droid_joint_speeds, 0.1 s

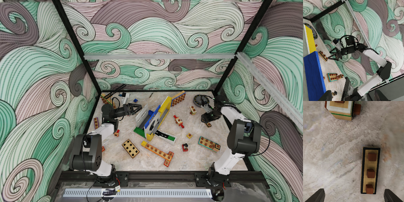R joints -12 103 76 -49 -8 -33, 379 -356 79, 25 9 -96, 38 -92 1, 75. L joints -2 87 42 62 73 -78, 336 132 285, 25 -96 8, -47 -5 88, 53. Camera -116 52 876, 65 1 -76, 0 -100 -1

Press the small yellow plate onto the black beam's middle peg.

[0.26, -0.40, -0.43, 0.01, 0.00, -0.01, 0.22, 0.00, 0.00, 0.00, 0.00, 0.00, 0.00, 0.44]
